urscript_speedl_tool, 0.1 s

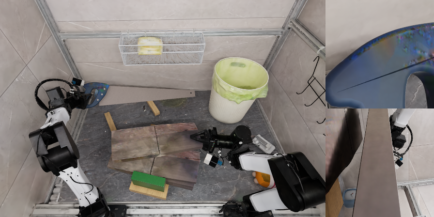R 114 646 375, -100 -5 9, 6 -99 11, 19. L -412 662 654, 29 40 87, 93 8 -35, 27. Camera 876, -1 77 64, 100 2 0

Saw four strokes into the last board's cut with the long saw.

speedl(in_tool([0.004, 0.001, 0.001, 0.00, 0.00, 0.00]), a=5) # right
rq_move(255) # right
speedl(in_tool([-0.239, -0.005, 0.023, -0.02, -0.67, -0.89]), a=5) # left
rq_move(255) # left
